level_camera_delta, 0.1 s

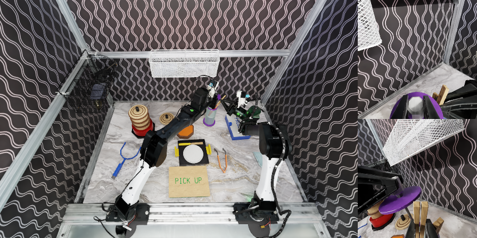R 250 665 664, -77 -19 61, 52 37 77, 11. L 197 615 671, 62 17 77, 78 0 -63, 18. Camera 879, -1 78 62, 100 1 0

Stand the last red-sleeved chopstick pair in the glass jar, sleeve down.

R502502499499503501489 L500500500500500500496
